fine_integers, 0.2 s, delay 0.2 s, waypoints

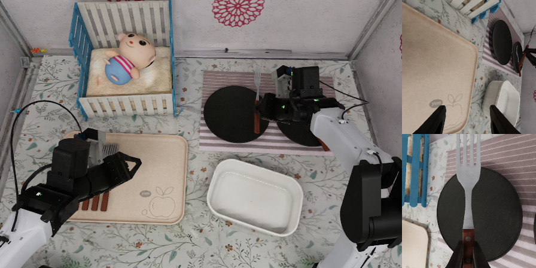R 468 -189 110, 48 45 -75, 6 -87 -48, 13. L 280 156 136, 53 -52 -67, 14 -73 67, 54. Camera 5 0 858, 45 -3 -89, -1 -100 3
46801,-18880,11049,-25449,884,-6777,1263,28006,15607,13557,23486,4210,6061,5358

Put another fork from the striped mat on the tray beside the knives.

46054,-13053,16144,-22314,1715,-7359,0,28403,12827,16631,20688,4329,5511,6213
